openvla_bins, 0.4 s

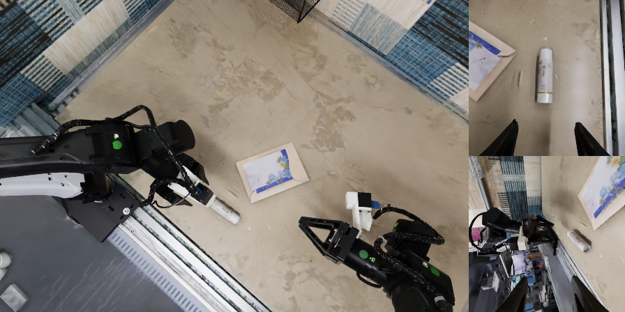R 145 139 604, -81 -44 38, 22 38 90, 46. L -90 82 691, 49 52 70, -57 80 -20, 58. Camera 771, 1 -22 -98

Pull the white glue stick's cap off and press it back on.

done
